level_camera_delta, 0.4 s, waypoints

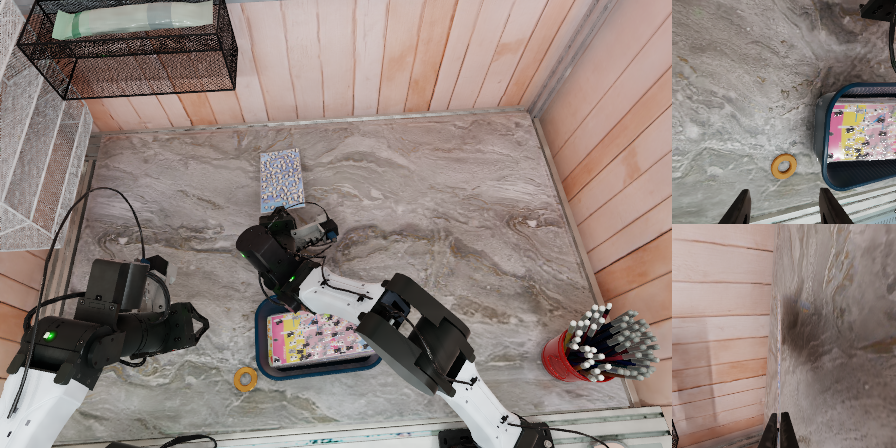R -124 778 406, -9 37 93, 9 93 -36, 2. L -249 700 148, 30 92 27, 93 -34 14, 42. Camera 861, -1 90 44, 100 1 0

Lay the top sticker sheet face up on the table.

R513516507499509500523 L503498499500502499501
